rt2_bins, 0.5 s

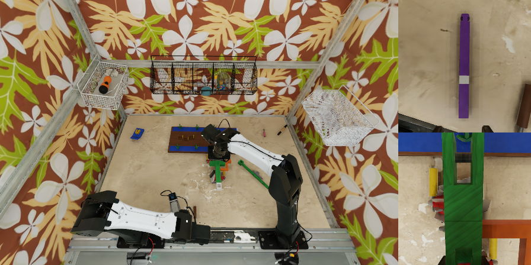R 343 -31 118, 26 0 -96, 0 -100 0, 22. L 72 150 72, 47 15 -87, 30 -95 0, 32. Camera -109 64 874, 63 0 -78, 0 -100 1

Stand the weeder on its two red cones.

0 128 127 130 128 128 128 255 128 127 129 127 128 128 165
